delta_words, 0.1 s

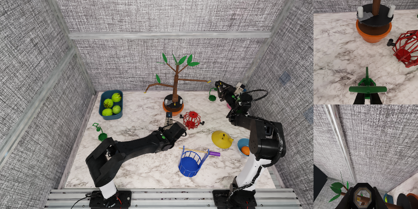R 363 610 663, -41 -18 89, 3 98 21, 31. L 59 746 453, 7 60 80, 100 -2 -8, 7. Camera 887, -1 77 64, 100 1 0

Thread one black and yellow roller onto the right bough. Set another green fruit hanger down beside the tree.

R left 10 up 20 near 6 tipaway 3 cw 1 tipright 1 close 31 L left 5 down 1 away 2 ccw 2 tipleft 1 close 7
